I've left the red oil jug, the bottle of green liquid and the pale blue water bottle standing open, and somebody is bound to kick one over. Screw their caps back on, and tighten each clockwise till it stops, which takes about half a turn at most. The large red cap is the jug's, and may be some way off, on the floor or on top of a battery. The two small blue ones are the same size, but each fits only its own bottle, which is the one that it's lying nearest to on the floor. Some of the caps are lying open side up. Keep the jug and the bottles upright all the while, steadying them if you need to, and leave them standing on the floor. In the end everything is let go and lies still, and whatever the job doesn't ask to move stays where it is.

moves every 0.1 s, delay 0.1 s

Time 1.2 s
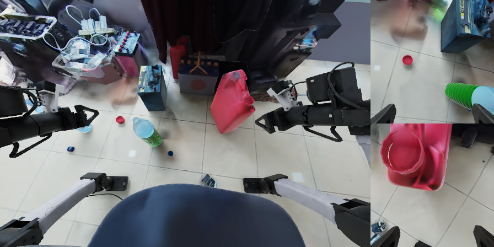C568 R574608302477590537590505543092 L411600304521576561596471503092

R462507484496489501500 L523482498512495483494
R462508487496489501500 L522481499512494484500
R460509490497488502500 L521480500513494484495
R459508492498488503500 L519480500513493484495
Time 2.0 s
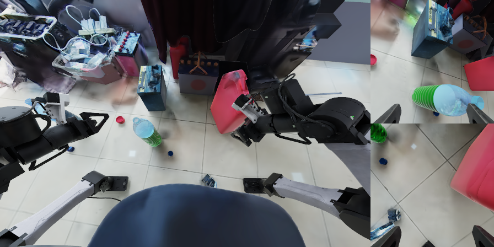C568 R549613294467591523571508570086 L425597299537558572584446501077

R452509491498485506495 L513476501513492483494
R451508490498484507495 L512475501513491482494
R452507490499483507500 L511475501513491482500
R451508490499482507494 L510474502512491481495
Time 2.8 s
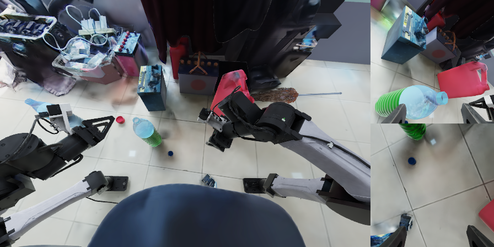C568 R523623289457590508545513588073 L437593295546535581567426495064

R454507491501481508500 L504472500511492479500
R453508491502480509493 L502472500511491478495
R452509492502479510493 L502473499510491478500
R455506493502480510500 L501474498510493479500
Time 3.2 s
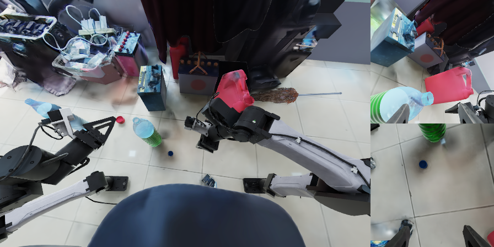C568 R511630287455589500529514595064 L441590293549522585555417490057

R455509494503479510492 L499474499509492478500
R455511495503478511492 L498473499509492477500
R458510495503479511500 L499475498508493478500
R460514495503479510493 L498475498507494477500
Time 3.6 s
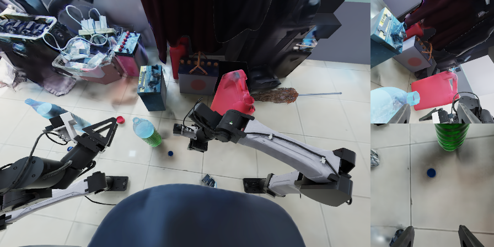C568 R501638286453588493511514598056 L444588292549510587543411486057

R461517496504479510493 L497475498507494477500
R462516496504479510500 L496475498506495477500
R466522496504479510500 L497477497505495477500
R469525496504479510500 L497478497505495477500
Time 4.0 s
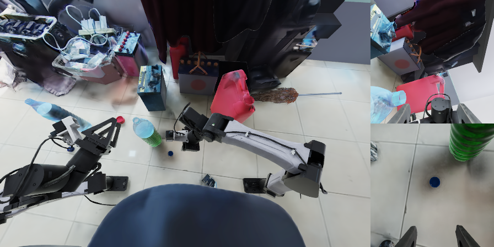C568 R493648285452587487493511599049 L446585291547498588529406483057

R472525496504480510500 L498480496504496478500
R478520495502484508500 L497483498503497483500
R483520492501486506500 L497484499502497485500
R487520490501487505500 L499488499501497487500
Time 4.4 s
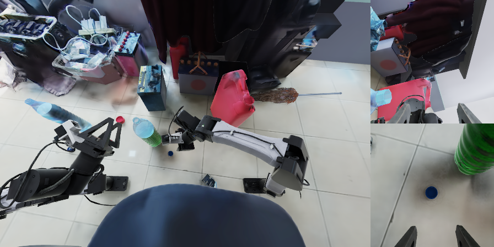C568 R487655287449585485479505598049 L446582290544489589514403481057

R489521489500488504500 L501492498501498488500
R491521488499489503500 L501494498500498490500
R492518489499490503500 L500493499500499491500
R493515490498491503500 L499492499500499492500
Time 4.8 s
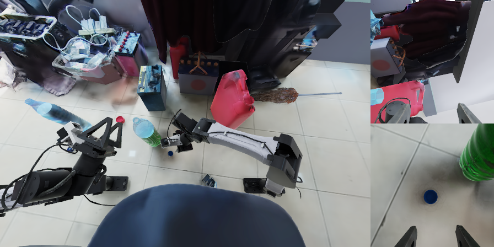C568 R486660286450585483471502596049 L448581290541485590507402481057

R494513490498492503500 L499494499501499493500
R494513490497493502500 L500496498501499494500
R495514489497493502500 L501497498500500494500
R495514489497493502500 L501496499500500495500
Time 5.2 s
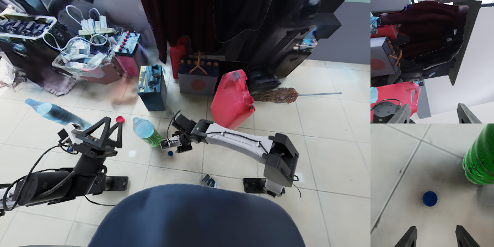C568 R485663286449584482467500594049 L448581289540483590502402481057

R495511489497494502500 L500496499500500496500
R496508489497495501500 L500497499
R496506490496496501500 L500498499
R497506490496496501500
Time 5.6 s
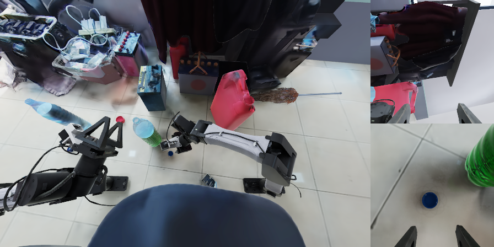C568 R484664286449584482465499594049 L448580289539482590499402481057

R497506491496497501500
R497505491496497501500
R498504492496497501500
R499503494497498501500
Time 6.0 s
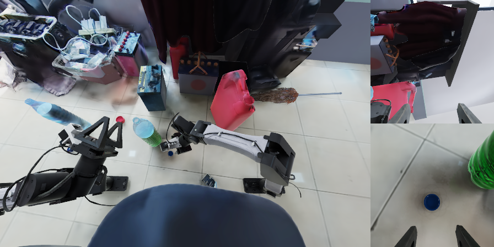C568 R484665284449584479463501593049 L448580289539481590498402481057

R500501496
hold
hold
hold
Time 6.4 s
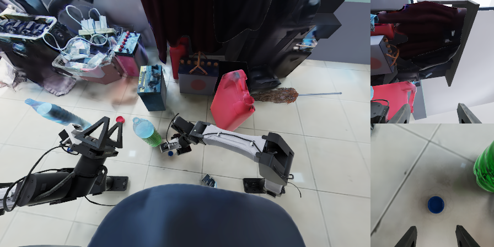C568 R484666283449583477462503593049 L448580289539481590498402481057

hold
R490508498
R483516497
R478520497
R480518499
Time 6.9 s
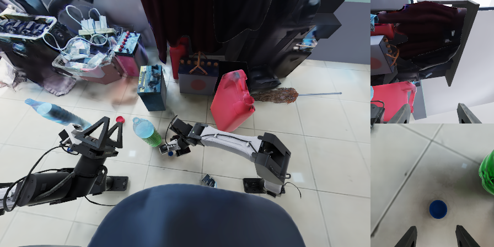C568 R482672280451584474460505591049 L448580289539481590498402481057

R482509505502503502500
R484503508503504503500
R487501508503504503500
R490503508502504502500
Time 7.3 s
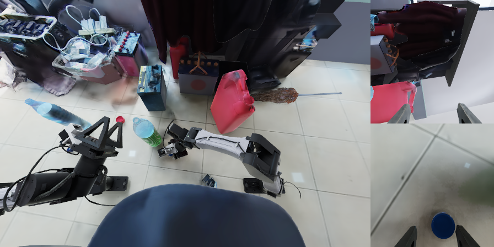C568 R479676279451583474459504591049 L448580289539481590498402481057

R493504507502504501500
R495507506502504500500
R497510505501503499500
R499512504501503498500
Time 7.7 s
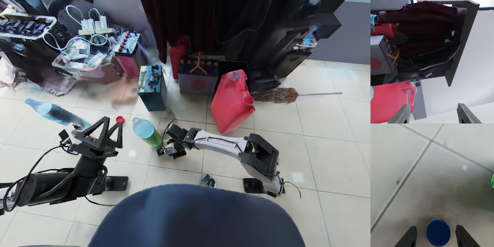C568 R477677280448582475460502591049 L448580289539481590498402481057

R501512503501503498500
R501509503501503498500
R501506504501503498500
R500504505501503498500
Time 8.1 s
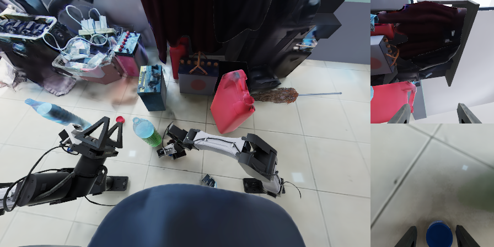C568 R477679279449582475459502591049 L448580289539481590498402481057

R500504505501504498500
R500504505501504498500
R500503505501503498500
R501502504
R500501503
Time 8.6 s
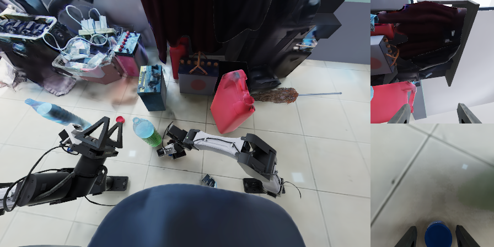C568 R477680280449583476461503592049 L448580289539481590498402481057

R500499503
R500499502
R500499502
R500499502
R500499502
R500499502
R500499502
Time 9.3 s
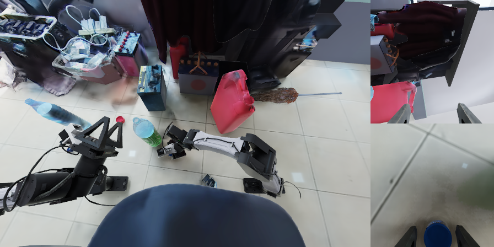C568 R477680280449583477462503592049 L448580289539481590498402481057

R500499502
hold
hold
hold
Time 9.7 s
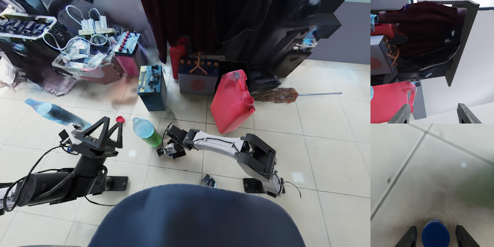C568 R477680281450584478462502593049 L448580289539481590498402481057

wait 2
R500499498499500501495
R500499498499500501495
R500499498499500501490
R500499498499499501490
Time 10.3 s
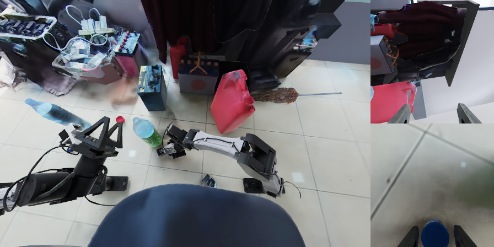C568 R477680281450584478462502593041 L448580289539481590498402481057

R500499498499499501490
R500499498499499501490
R499499498499499501490
R500499498499499501490
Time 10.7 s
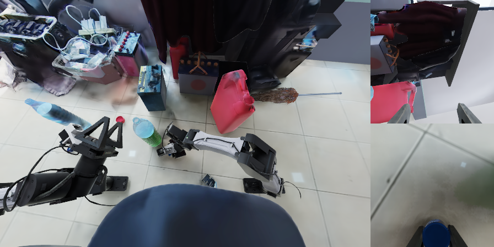C568 R477680281450584478462502593029 L448580289539481590498402481057

R499499498499499501495
R499499498499499501495
R498484498498500505495
R497469499497500510505
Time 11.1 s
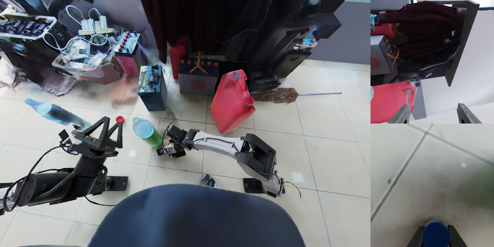C568 R477680280449583477462503592029 L448580289539481590498402481057

R496465500498501511500
R496450504498502515500
R493439509498502519500 L500501500
R494434511497502521500
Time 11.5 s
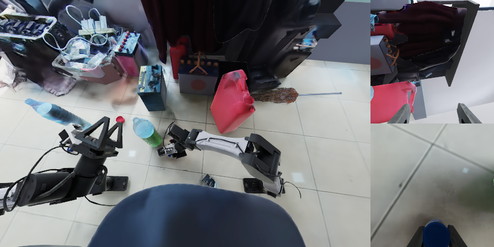C568 R477673279443577473462503592029 L448580289539481590498402481057

R495446509498502517500
R497449508498502517500
R498448507498501518500
R499442509497502519500
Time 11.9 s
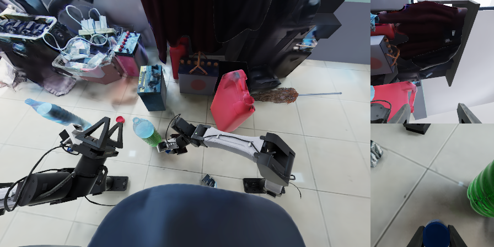C568 R476661281432568472463501593029 L448580289539482590499402481057

R497434513498502522500
R497431514498502523500 L500500500
R497432513498501523500
R498449509498500517500
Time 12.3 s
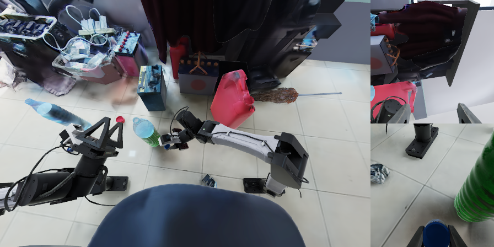C568 R475646286420553472466498594029 L448580289539482590499402481057

R498449508499500517500
R499446509498500517500 L500500500
R499436511499501520500
R500444510500501517500
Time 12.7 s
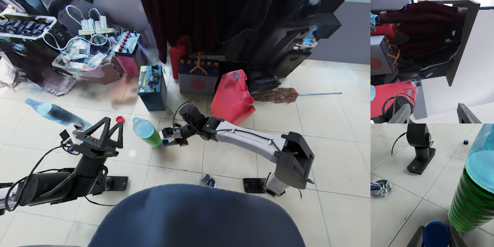C568 R474637288414542470466498594029 L448580289539482590499402481057

R499440510501501519500
R498438510500501520500
R498434512500501521500 L499500500
R498428514500501523500
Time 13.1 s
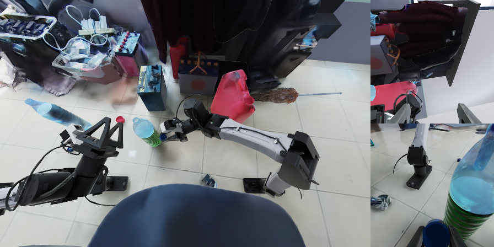C568 R473627291409529470467497595029 L448580289539482590499402481057

R497424515501501524500
R496421514501501525500
R493418514502501526500
R490419514502501526500 L500500500
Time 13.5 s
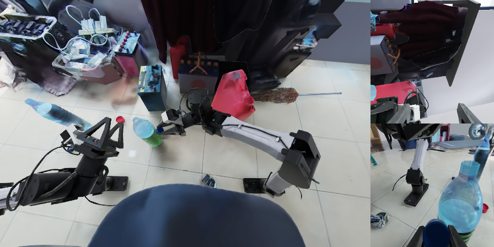C568 R471612295405512470469495595029 L448581289539482590499402481057

R489425515501502525500
R484435514499502524500
R480446513497502523500
R479451510497502521500 L500501500
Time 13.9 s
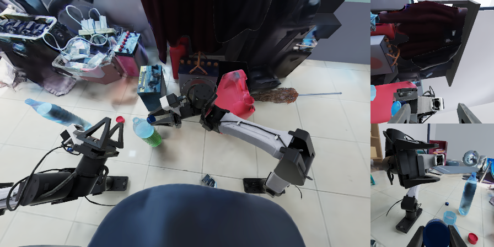C568 R466593299406489469470488595029 L448581289539482590498402481057

R479456506497502522500
R481458501497503522500
R482463501497504521500
R486468504496505518500
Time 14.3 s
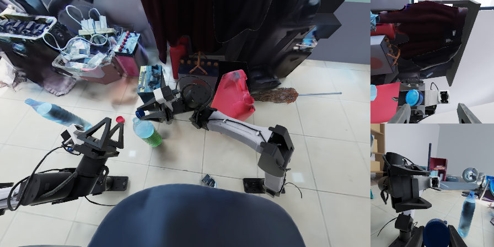C568 R460587298409476466469485594029 L448581289539482590499402481057

R492473507497506514500
R494476508496507514500
R494478507496506514500
R491481506496506515500
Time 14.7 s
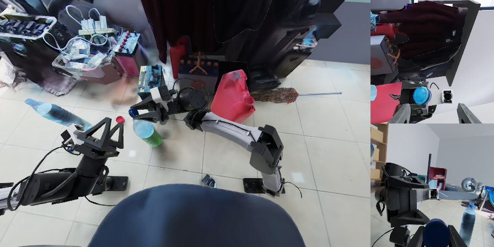C568 R457583298412467466471483594029 L448581289539482590499402481057

R490484505495505514500
R491484505495505514500 L500501500
R492481506495505514500
R496481507496506512500
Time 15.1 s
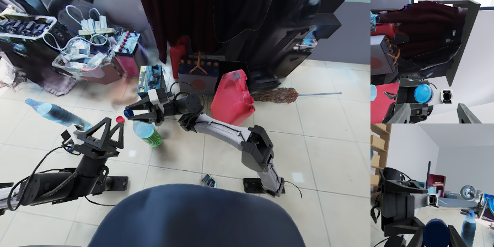C568 R454582297415460466471482594029 L448581289539482590499402481057

R498483507496506510500
R500486508496506508500
R500487508496505507500
R499489509495505506500
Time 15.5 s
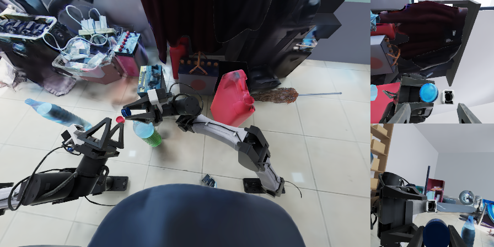C568 R454581296416457467473480594029 L448581289539482590498402481057

R499490508495505505500
R499492508496505504500
R499494506497504503500
R499496505498503502500
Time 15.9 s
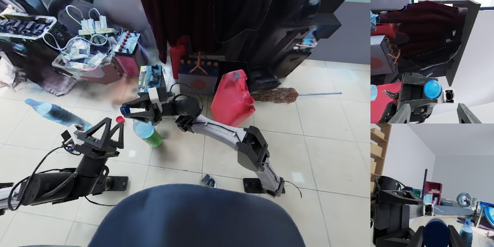C568 R453579298417453471476482596029 L448581289539482590498402481057

R500498503
hold
hold
hold
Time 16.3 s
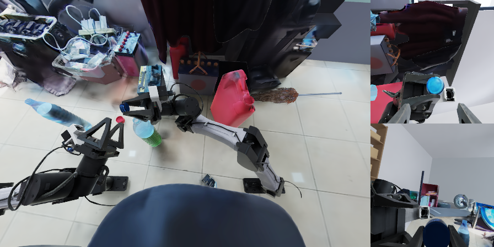C568 R453578299417451473479483596029 L448581289539482590498402481057

hold
L506498505
L512496511
L516493516
L516489517
L511484510501502497500
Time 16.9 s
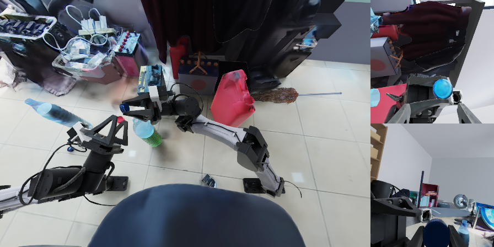C568 R453578299417451473479483596029 L451583293537484591502402482057

L508484508501503496500
L507486508501503497500
L506486510501502497500
L505487506501502497500
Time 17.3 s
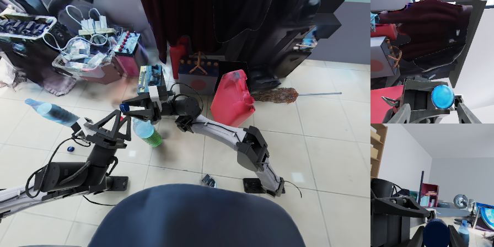C568 R453578299417451473479483596029 L453582296538483591501402481057

L505487505501502498500
L505487506501502498500
L504486509501501497500
L505487509
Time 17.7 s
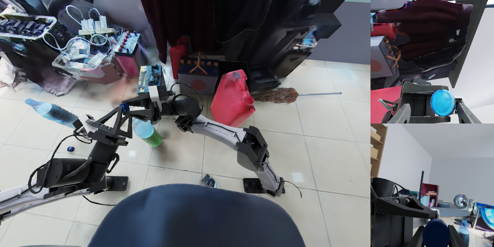C568 R453578299417451473479483596029 L454581298538483591501402481057

L504488506
L503487503501502497500
L502488501501501497500
L501488501
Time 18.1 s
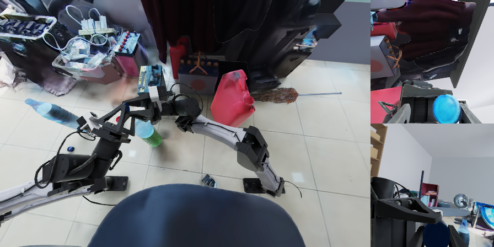C568 R453578299417452473479483596029 L456582300539484591502402482057

L501488501
L501488501
L500490501
L499493501
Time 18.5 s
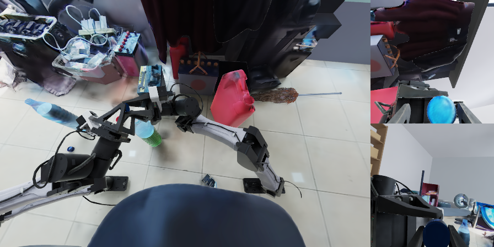C568 R453578299417452473478483596029 L456580300539483590500402481057

L500497501
hold
hold
hold
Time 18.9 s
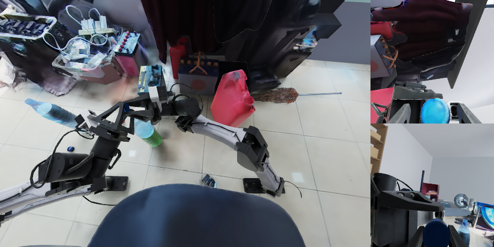C568 R453578299417452473478483596029 L456579300539482590500402481057

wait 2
L500499500500500500495
L500500500500500500495
L500500500500500500493
L499499499500500500493
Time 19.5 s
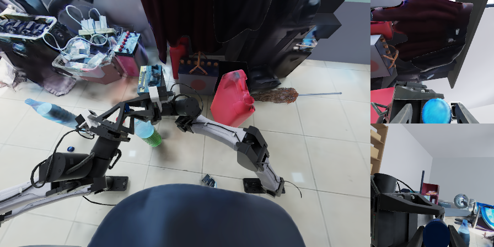C568 R454578298417452472478483596029 L456579300539483590500402481051

R499500500500500500506 L499499499500500500493
L499498499501500500493
L499498499501500499493
R499501501 L499497499501500499493
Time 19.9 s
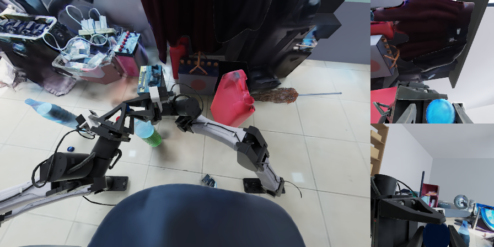C568 R454578298417451472478482596029 L456580300539483591501402482043

R498501501 L499497499501501499493
R498501501 L499497499500501498495
L499497499500501498506
R499500501499500500517 L499497499
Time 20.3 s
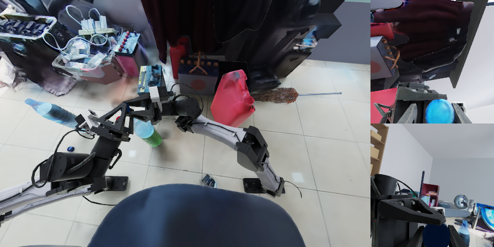C568 R454578298417451472478482596029 L456580300539483591502402481042

R499500500500500500517 L499497499
R499500500500500500511 L500498499500501498506
hold
L500499500501500500506
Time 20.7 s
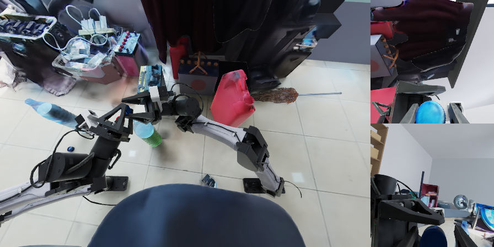C568 R454578299417451473479482596046 L456579300539483590500402482036

hold
R499502500 L500499500501500500506
R499502500
R499503500 L500499500501500501506
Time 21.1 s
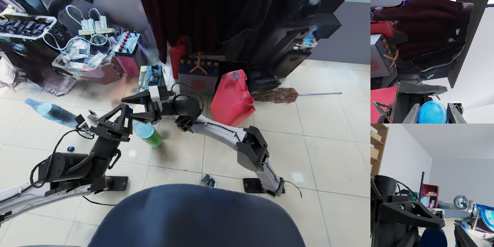C568 R454577298418451472479482596046 L456579300539483590499402482032

R499503500
R499503500
R499503500
R506505502
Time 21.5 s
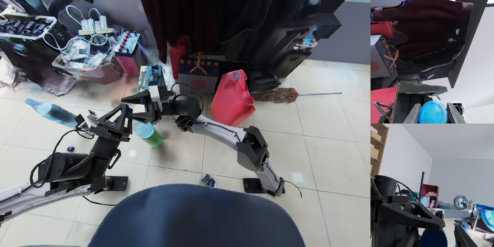C568 R454577298418451472479482596046 L456579300539483590500402481032

R514507504
R519511505499500498500 L499504499498501507500
R521514506499501497500 L497508498496501515506
R522515508499502496500 L495509496495501521500
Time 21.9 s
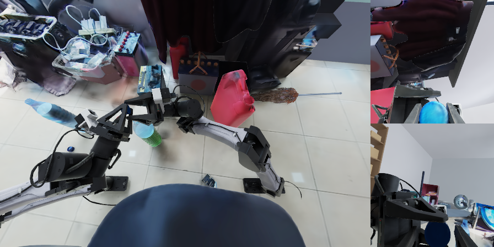C568 R456581298416452473478485596046 L456580300541485590504402482030

R523513509499503497500 L494508495495501525500
R522515509500505497500 L493511496494501529500
R523508506502507499500 L495525498492500535500
R524501502504509501508 L497536500490499540500
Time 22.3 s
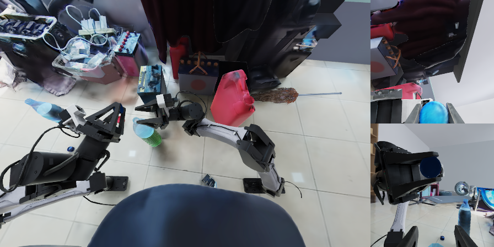C568 R458599300409464478478495598048 L453574298546492589520404482030

R524497501505510502508 L496540500490499541500
R522498504504511501510 L496540500490498541500
R520502506503513501506 L494540499490498541500
R518504507503514500510 L496543499490498542500
